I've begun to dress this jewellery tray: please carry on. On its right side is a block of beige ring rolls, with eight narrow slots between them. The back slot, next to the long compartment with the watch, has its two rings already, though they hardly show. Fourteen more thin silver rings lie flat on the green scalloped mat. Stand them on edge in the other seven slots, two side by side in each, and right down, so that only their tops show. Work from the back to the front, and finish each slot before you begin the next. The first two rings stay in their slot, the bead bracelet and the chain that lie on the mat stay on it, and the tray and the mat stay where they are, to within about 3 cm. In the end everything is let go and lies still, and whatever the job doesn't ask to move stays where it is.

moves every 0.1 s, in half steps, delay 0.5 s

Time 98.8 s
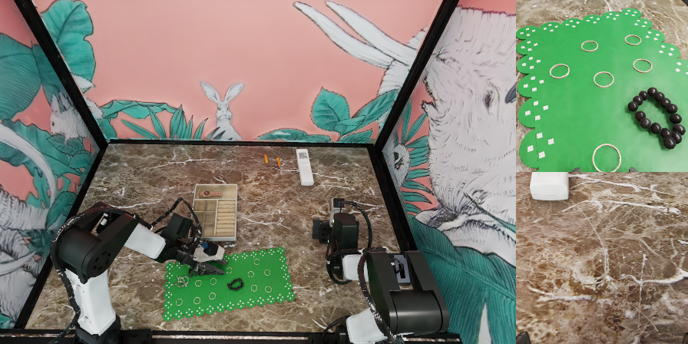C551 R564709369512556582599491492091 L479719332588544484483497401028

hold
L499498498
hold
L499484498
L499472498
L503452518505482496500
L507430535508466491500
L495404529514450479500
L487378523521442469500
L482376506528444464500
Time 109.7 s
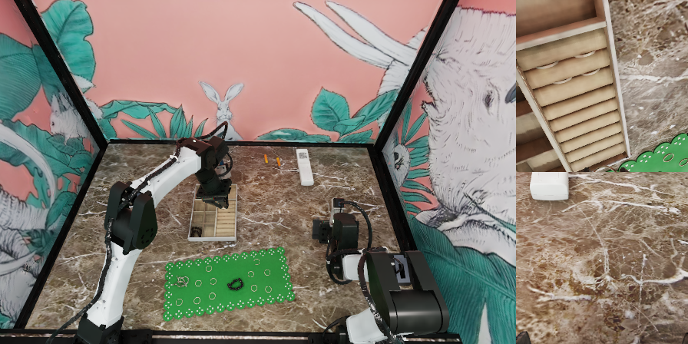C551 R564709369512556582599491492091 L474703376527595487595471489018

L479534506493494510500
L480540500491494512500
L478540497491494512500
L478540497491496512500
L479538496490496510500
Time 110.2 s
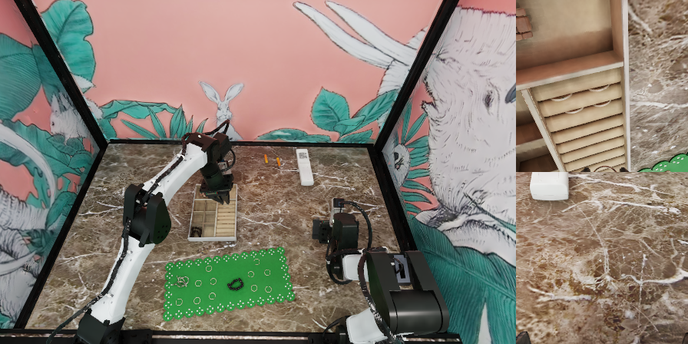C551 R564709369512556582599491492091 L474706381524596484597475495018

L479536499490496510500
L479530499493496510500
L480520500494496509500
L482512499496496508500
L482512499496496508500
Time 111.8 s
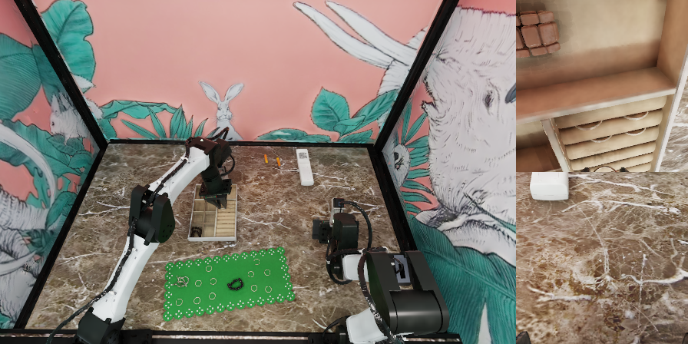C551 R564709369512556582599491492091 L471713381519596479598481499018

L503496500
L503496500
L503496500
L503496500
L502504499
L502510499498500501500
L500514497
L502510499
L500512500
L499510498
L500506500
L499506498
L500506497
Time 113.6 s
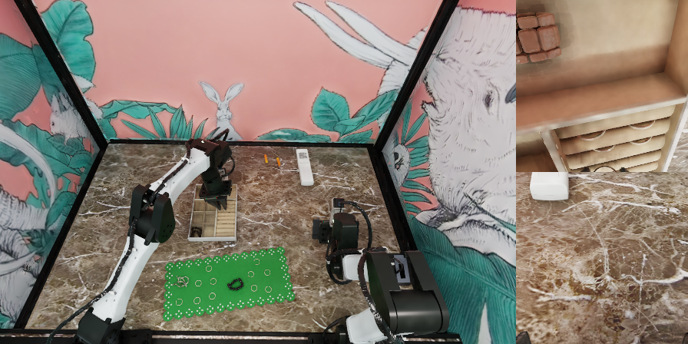C551 R564709369512556582599491492091 L471715381518596479598481499018

L499500496496500501500
L498500494
L498500494
L499504496
L499504496
L499504496
L500506497
L500508497
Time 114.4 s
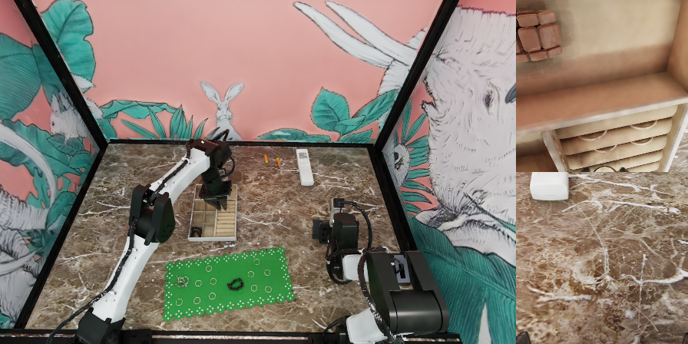C551 R564709369512556582599491492091 L471715380518596478598481500018

L500508497
hold
hold
hold
L501502502502500499500
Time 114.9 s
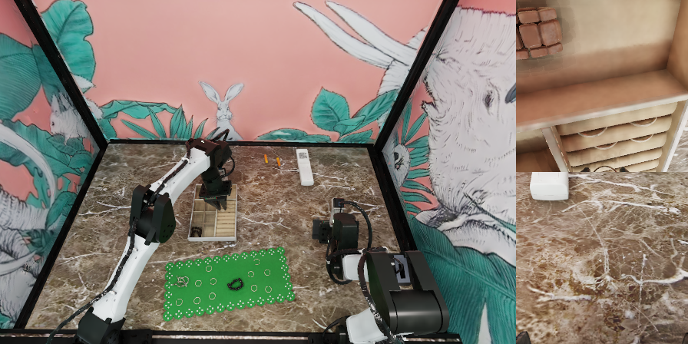C551 R564709369512556582599491492091 L471715380518596477598481500018

L504504505
L504504505
L502504503
L502502503
L502502503
L502502503
L502502503
L502502503
L502502503
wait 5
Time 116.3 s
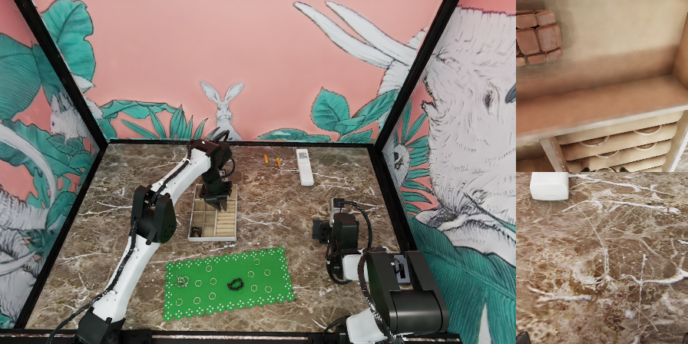C551 R564709369512556582599491492091 L471716380518596477598482500018

L500500500502500499514
L500498500502500499506
L497496500
L491494502
L491482502504500502500
L490470503507500502500
L490464497507500502500
L492458493507502502500
L492458493507502502500
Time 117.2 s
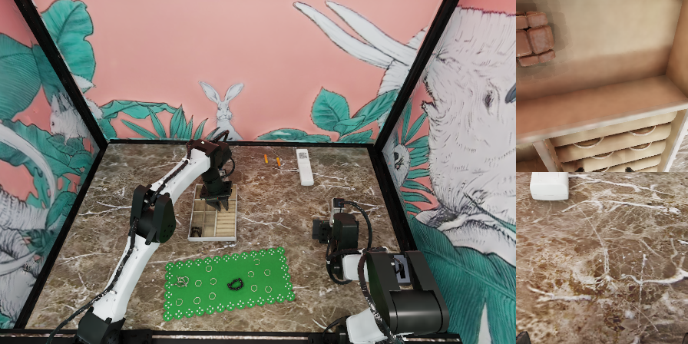C551 R564709369512556582599491492091 L472716380520595477598480500024

L492458496507500502500
L489458498507500502500
L490458500507500502500
L491458502507500502500
L493458500507500502500
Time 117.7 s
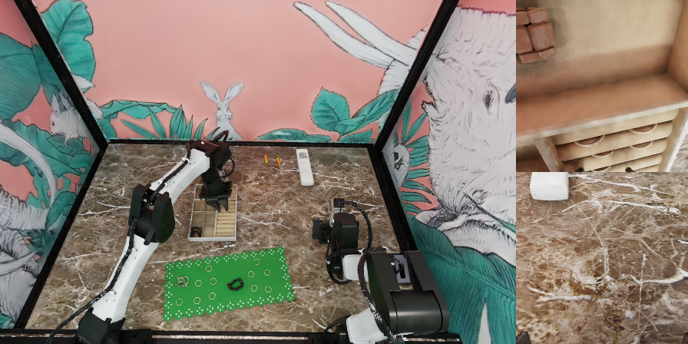C551 R564709369512556582599491492091 L472716380520595477598480500024

L493460500506500501500
L494468499
L497482500
hold
L499508498
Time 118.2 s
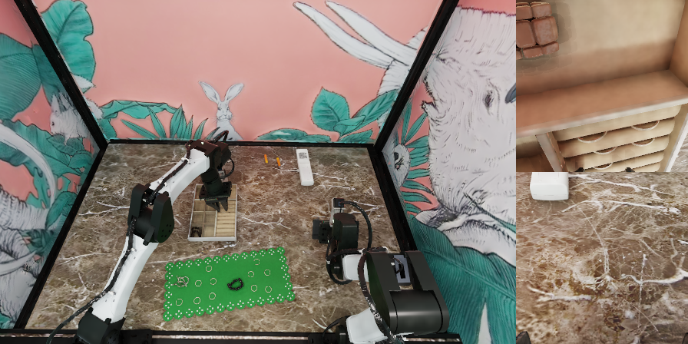C551 R564709369512556582599491492091 L471715380519595477598480500024

L500508500
L501508502
L501508502
L501508502
L501506502
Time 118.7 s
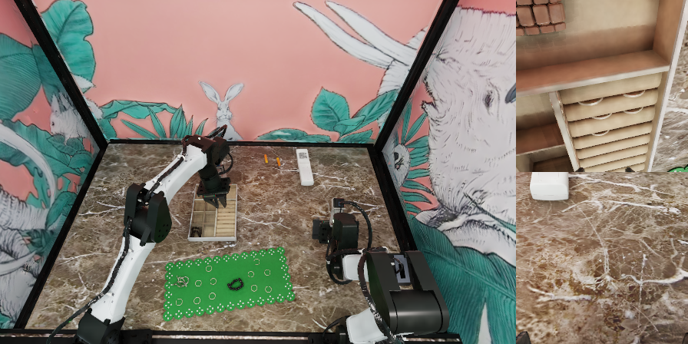C551 R564709369512556582599491492091 L470710379519596480598480500024

L501506502
L501506502
L501506502
L506498511511500504505
L509488518523500507505
L518478511539502515500
L532460499553504520500
L552436483572506518500
L569422478585506516500
L574426461592504508500
L576432457595502503500
L572442450594498491500
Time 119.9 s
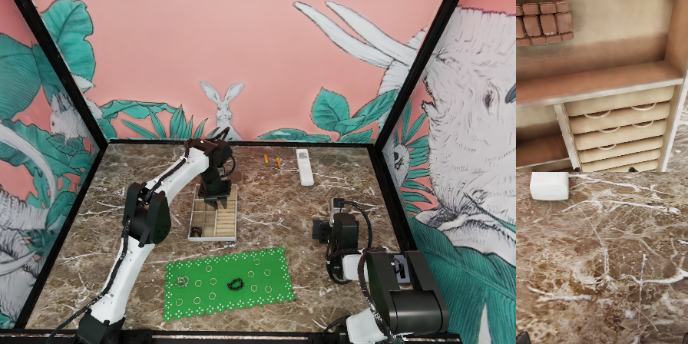C551 R564709369512556582599491492091 L470712379512598486599487497028

L573442447595496483500
L572442443591492471500
L572438440589490462500
L570442437583488454500
L566444432578488448500
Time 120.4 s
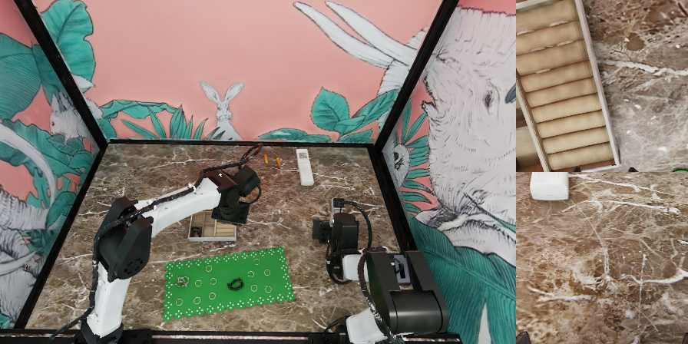C551 R564709369512556582599491492091 L483703362502596526598503482028

L558454431567488446500
L552462430558488448500
L542472443548488454500
L532488450538488461500
L519510465527490477500
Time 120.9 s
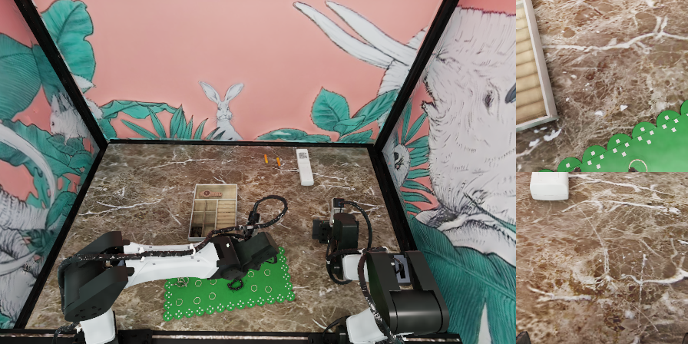C551 R564709369512556582599491492091 L496701340513574566597504475028

L508524474520492487500
L500522487514494495500
L495524494510494500500
L490528510508492501500
L490530523508490504500
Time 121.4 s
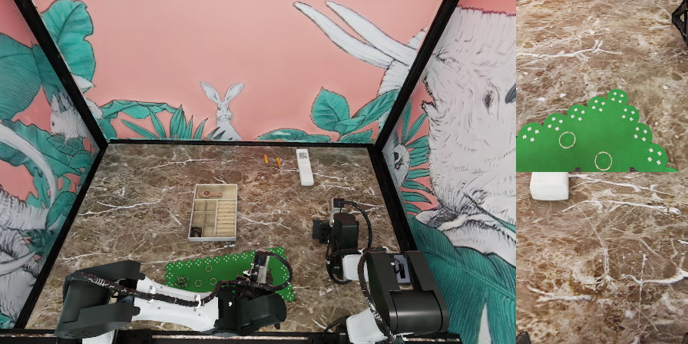C551 R564709369512556582599491492091 L507701323529549582595491471028

L492526529507488502500
L493518528507488502500
L497504525508490497500
L499496518508492497500
L498494514508492497500
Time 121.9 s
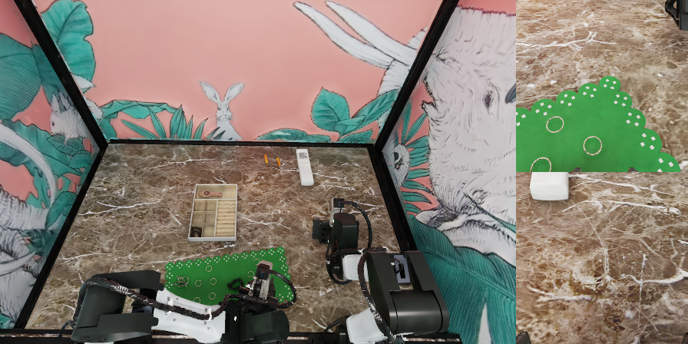C551 R564709369512556582599491492091 L508706320529546584595492471028

L497492512508492497500
L497494512508494497500
L494496512508494497500
L496498511506494498500
L494498509504496499500
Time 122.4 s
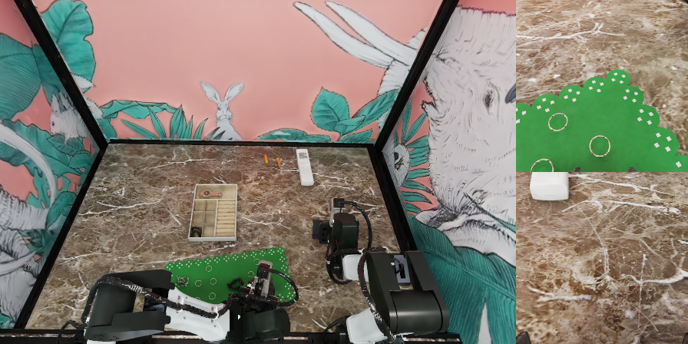C551 R564709369512556582599491492091 L507710322526547584596495473028

L495500504
hold
hold
hold
hold
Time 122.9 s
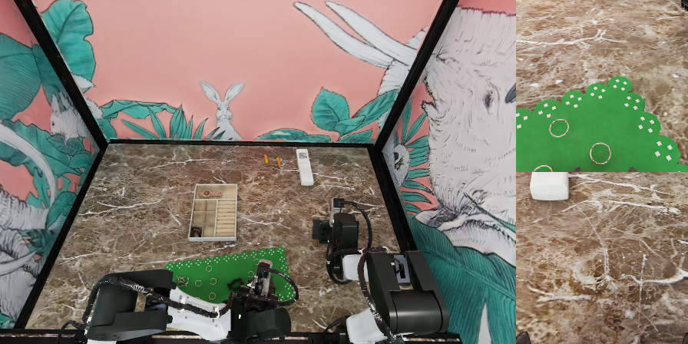C551 R564709369512556582599491492091 L507709323525545586597494475028

L497502500
L497502500
hold
hold
hold
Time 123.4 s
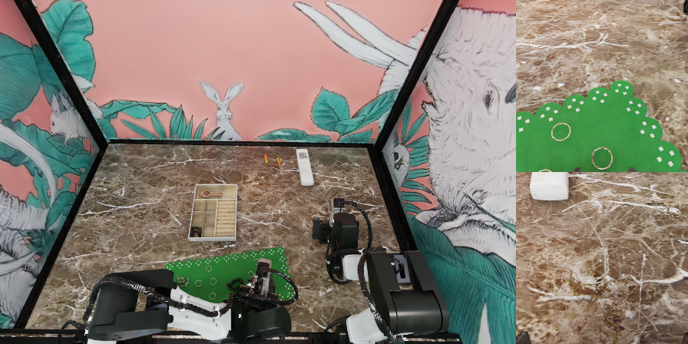C551 R564709369512556582599491492091 L507709323524543587597493476028

L502506506498498501500
L505512514
L507520520500496503500
L511526522500494503500
L519524518500496503500
L522518516498496501500
L520516513
L517518512498498501500
L512520509
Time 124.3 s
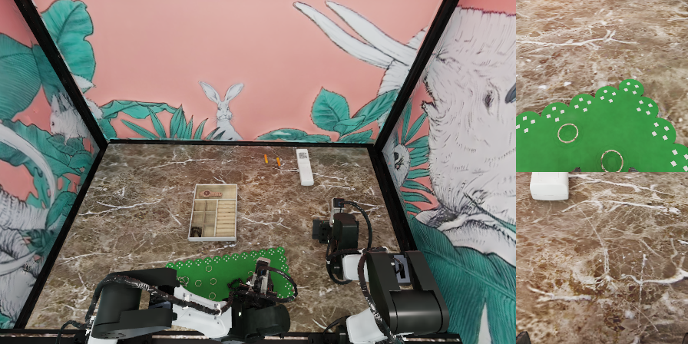C551 R564709369512556582599491492091 L506712326521544587598496478028

L515518506498498501500
L515512503
L517508502
L511504502
L511502502
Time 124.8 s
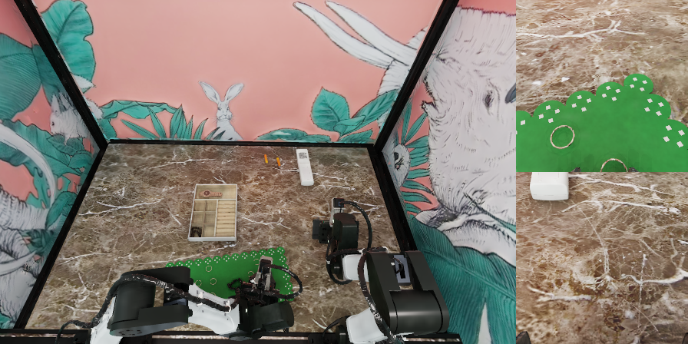C551 R564709369512556582599491492091 L507717328518545588598499481028

L511500502
L511500502
L511500502
L508500501
L504500499
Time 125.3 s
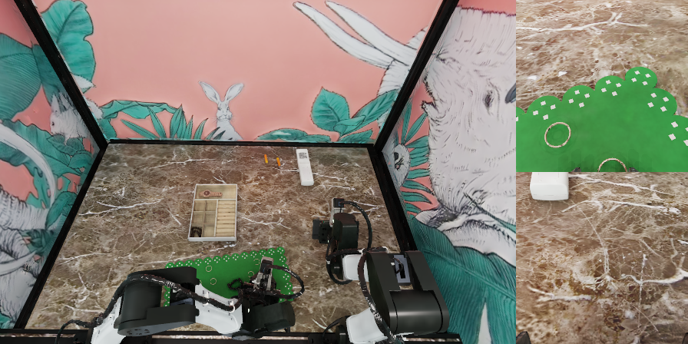C551 R564709369512556582599491492091 L507719329517545588598501481028

hold
hold
hold
hold
L500502500500502503485
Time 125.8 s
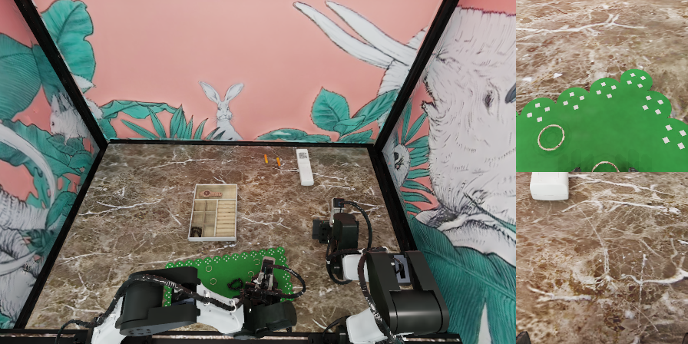C551 R564709369512556582599491492091 L508719329517545588598500481028

L500502500500502503485
L500502500500500503491
hold
hold
hold
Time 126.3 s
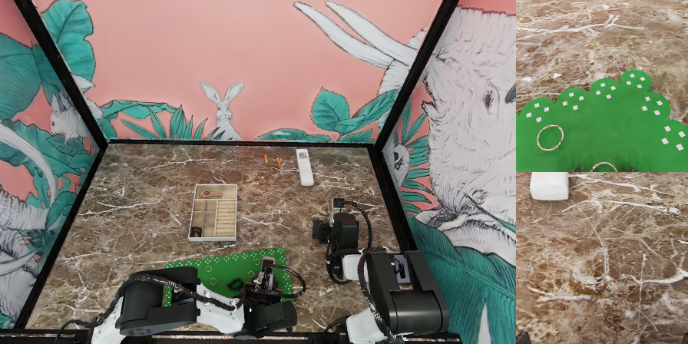C551 R564709369512556582599491492091 L509719329517545588598499482025

hold
L499500498500502500515
L499498498500502500515
L499486498500502500509
L499474498
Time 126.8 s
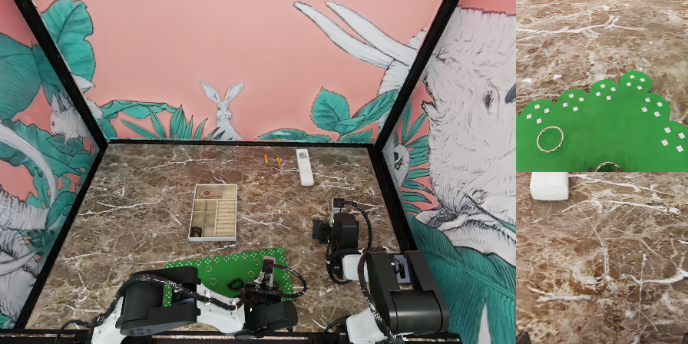C551 R564709369512556582599491492091 L509719329516545588598500482014

L502462496502504499500
L505448494502510496500
L504428479502516493500
L501412464505520486500
L503412455505520481500
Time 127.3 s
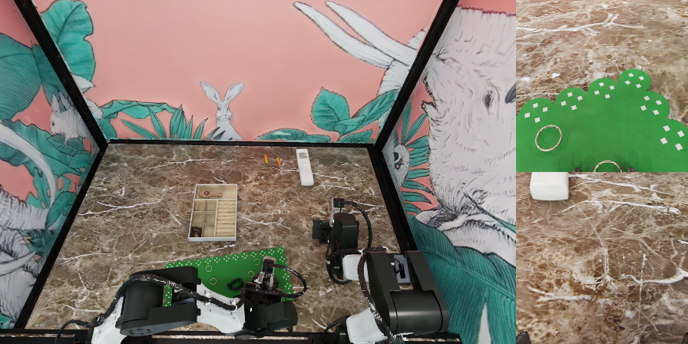C551 R564709369512556582599491492091 L509719329517546587598500481028

L507420447504522479500
L507442457503520480500
L504458469502516483500
L501474484503510488500
L500480490503506490500
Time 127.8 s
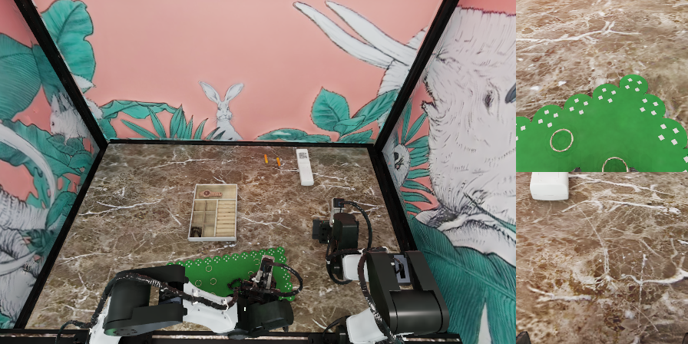C551 R564709369512556582599491492091 L507713327521546586597501475028

L502488503502502493500
L504494515502498493500
L505498519502496493500
L505504519502494496500
L505502514
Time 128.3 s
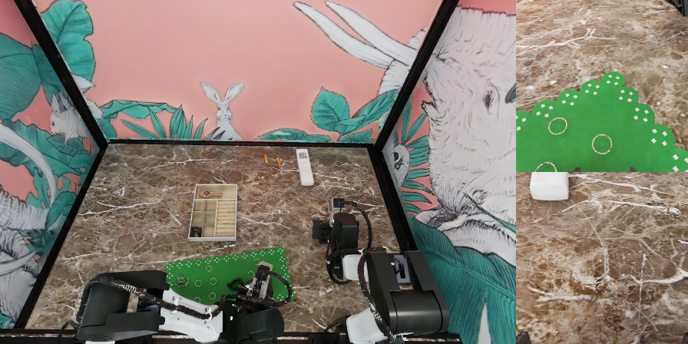C551 R564709369512556582599491492091 L507709321531545584594497466028

L509492506502498493500
L510484503502500493500
L510482503502500493500
L510482503502500493500
L510482503501500492500
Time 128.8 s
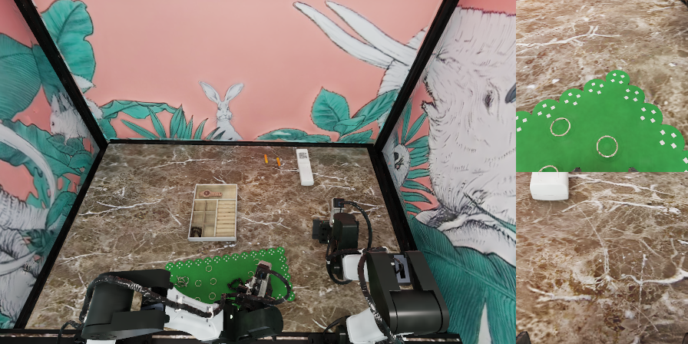C551 R564709369512556582599491492091 L506711323530545584594498467028

L510484503501500492500
L507484502502498493500
L506486501
L503490500
L498492501
L498494501
L498494501
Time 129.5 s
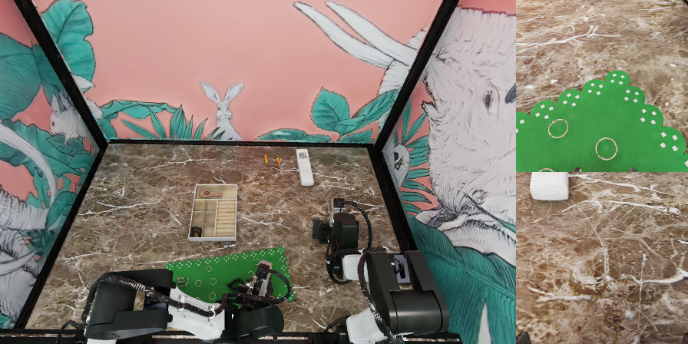C551 R564709369512556582599491492091 L507711323530544584594498467028

L498494501
L498496501
L498496501
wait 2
L502504506
L505510514498496501500
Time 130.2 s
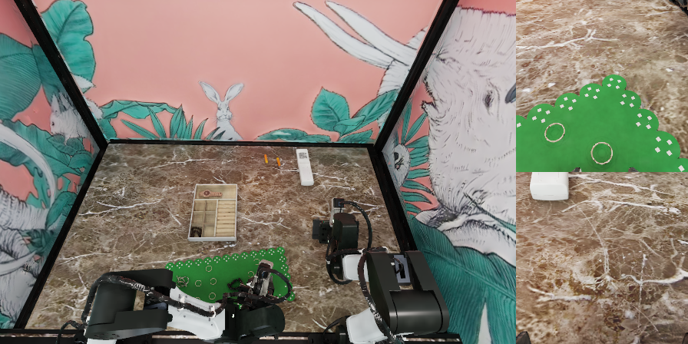C551 R564709369512556582599491492091 L508710323531544584594497467028

L509518521
L509528526499494506500
L503546523498494511500
L499558518498496514500
L497556515498496514500
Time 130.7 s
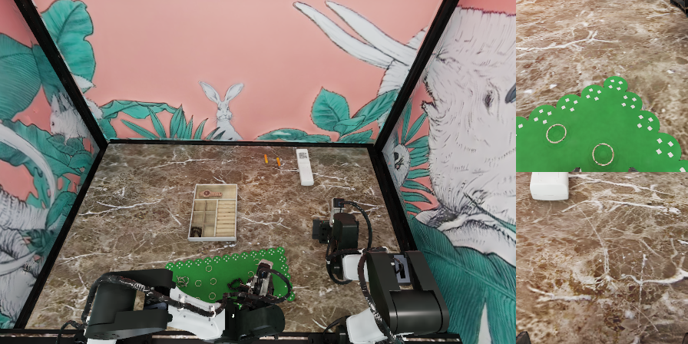C551 R564709369512556582599491492091 L508710324530543585595496468028

L495552514497496512500
L497548510498498511500
L495546506498498511500
L492546503498500511500
L492542503498500511500
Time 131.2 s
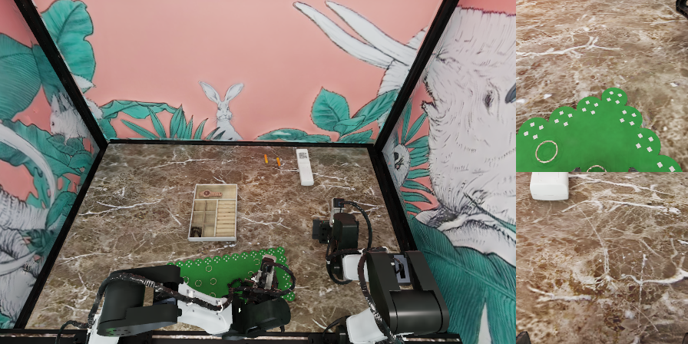C551 R564709369512556582599491492091 L510711328528543586596496471028

L494536505497500510500
L494532505499500508500
L494530502499500508500
L494530502499500508500
L493530500499500508500
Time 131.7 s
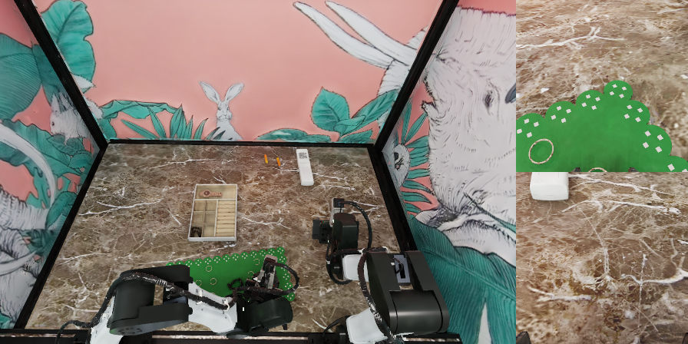C551 R564709369512556582599491492091 L511715329525544586596498473028

L493530500499500508500
L493526500498500507500
L496516501
L498506501
L498504501
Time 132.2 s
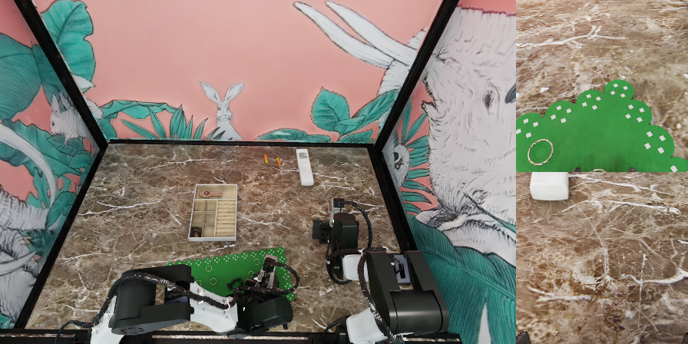C551 R564709369512556582599491492091 L511716329525544586596498473028

hold
L499504498
L500504497
L500504497
hold
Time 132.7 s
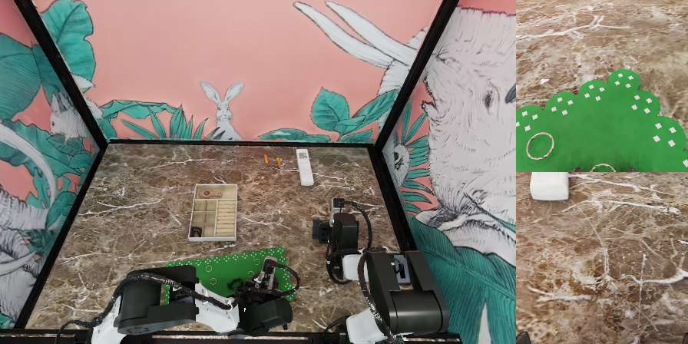C551 R564709369512556582599491492091 L510719329524545586596501473028

hold
L500504497
hold
hold
L500502500498502501485
L500500500498502501485
L500500500500500503491
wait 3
L498500501500500500506
hold
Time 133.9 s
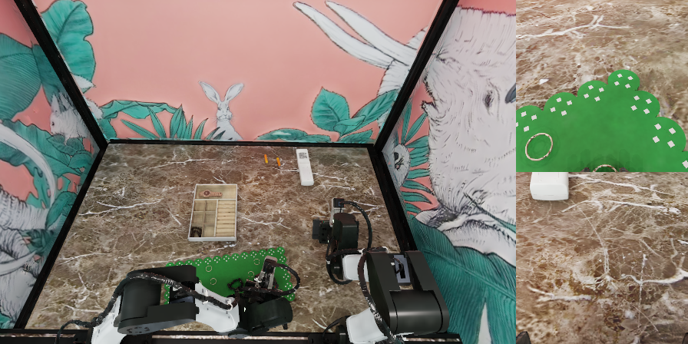C551 R564709369512556582599491492091 L510719330524545586596501473018

L498486501
L498472501
L495460506497500500500
L490446513494502499500
L481434535484502502500
L473426551476504505500
L461430570463504513500
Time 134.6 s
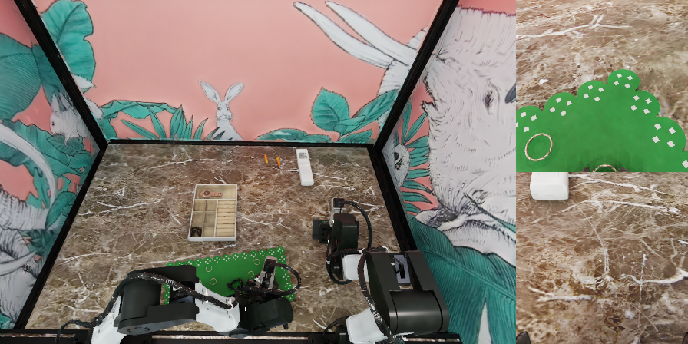C551 R564709369512556582599491492091 L510719330523545586596502473018

L455436577452506519500
L446452574435510524500
L433468561422514527500
L426482544408514525500
L422486529399514519500
